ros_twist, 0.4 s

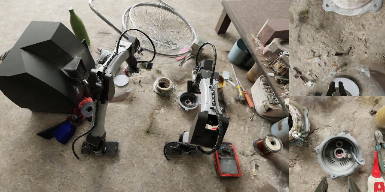R 283 -285 167, 34 -1 -94, -5 -100 -1, 31. L 446 28 137, 14 -25 -96, -96 21 -20, 7. Camera -196 -26 920, 51 1 -86, 1 -100 -1

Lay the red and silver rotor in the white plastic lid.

right_twist: {linear: {x: 0.000, y: 0.000, z: 0.000}, angular: {x: 0.00, y: 0.00, z: 0.00}}
right_gripper: {position: 0.031}
left_twist: {linear: {x: 0.018, y: 0.072, z: -0.059}, angular: {x: 0.41, y: -0.10, z: -0.02}}
left_gripper: {position: 0.000}
